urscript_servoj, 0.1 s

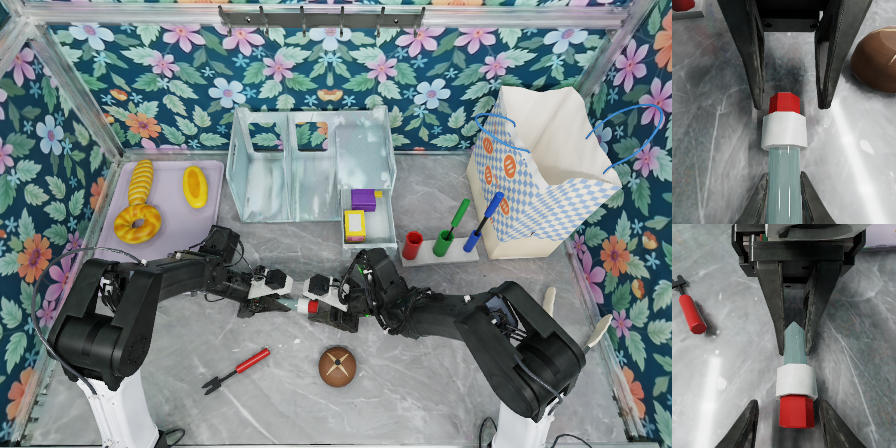R joints 35 111 49 19 -39 -31, 295 27 36, 10 84 -54, 99 -11 0, 46. L joints -12 115 60 -22 57 77, 310 96 21, -10 -83 -55, -99 12 0, 22. Camera -5 -2 853, 53 -1 -85, 0 -100 1
servoj([0.6033, 1.9321, 0.8603, 0.3267, -0.6818, -0.5384]) # right
rq_move(128) # right
servoj([-0.2173, 2.0011, 1.0425, -0.3861, 1.0026, 1.3434]) # left
rq_move(196) # left

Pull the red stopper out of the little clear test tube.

servoj([0.6027, 1.9686, 0.8773, 0.3255, -0.6581, -0.5375]) # right
rq_move(129) # right
rq_move(227) # left
